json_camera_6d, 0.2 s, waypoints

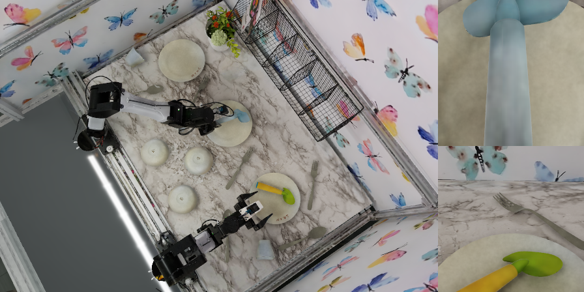R 159 216 1318, 82 -45 35, 54 81 -22, 93. L -7 -98 1436, 61 -1 79, 31 92 -22, 24. Camera 1445, 0 -23 -97
{"right": {"position": [0.159, 0.216, 1.318], "rotation": [0.186, -0.368, -0.911, 0.536, 0.815, -0.220], "gripper": 0.093}, "left": {"position": [-0.007, -0.098, 1.436], "rotation": [0.730, -0.381, -0.567, 0.309, 0.925, -0.223], "gripper": 0.024}}

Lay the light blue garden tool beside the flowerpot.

{"right": {"position": [0.159, 0.216, 1.318], "rotation": [0.186, -0.368, -0.911, 0.536, 0.815, -0.220], "gripper": 0.093}, "left": {"position": [-0.010, -0.152, 1.443], "rotation": [0.730, -0.376, -0.571, 0.306, 0.926, -0.219], "gripper": 0.018}}
